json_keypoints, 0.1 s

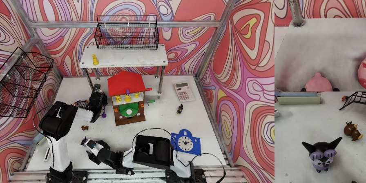R 145 196 54, 50 80 -33, 85 -53 2, 56. L 501 186 84, 94 4 -34, 4 -100 -1, 25. Camera -123 -58 873, 63 -1 -78, -2 -100 -1
{"right": {"points": [84.6, 100.3, 94.1, 112.8, 216.0, 53.5, 177.1, 176.2, 55.2]}, "left": {"points": [388.4, 181.1, 124.7, 501.9, 163.0, 83.3, 500.2, 208.3, 83.8]}}

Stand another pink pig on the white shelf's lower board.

{"right": {"points": [83.1, 104.8, 93.0, 112.0, 221.7, 56.4, 176.0, 181.2, 56.1]}, "left": {"points": [405.3, 179.8, 126.4, 520.0, 161.5, 90.2, 519.2, 202.1, 89.9]}}
